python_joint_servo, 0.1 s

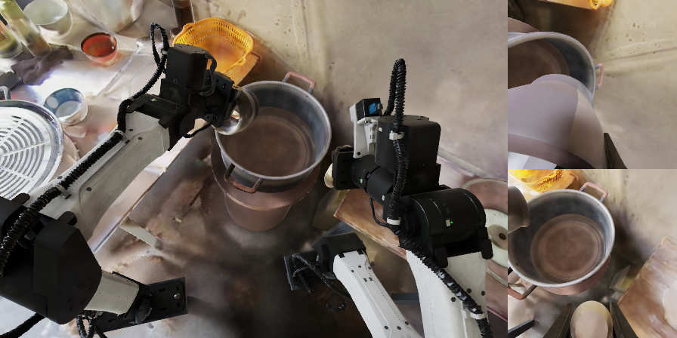R joints -2 36 60 -69 2 3, 178 -241 260, 70 -6 -71, -9 -100 0, 33. L joints -32 94 75 -16 15 -85, 385 -64 226, 53 -64 -56, 43 -36 83, 21. Camera -28 4 727, 40 -13 -91, -20 -98 5
right.servo_j([-0.028, 0.634, 1.044, -1.203, 0.043, 0.046])
right.gripper.move(0.033)
left.servo_j([-0.560, 1.641, 1.303, -0.279, 0.265, -1.486])
left.gripper.move(0.021)

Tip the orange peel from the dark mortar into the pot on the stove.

right.gripper.move(0.000)
left.servo_j([-0.576, 1.637, 1.278, -0.075, 0.236, -1.505])
left.gripper.move(0.000)
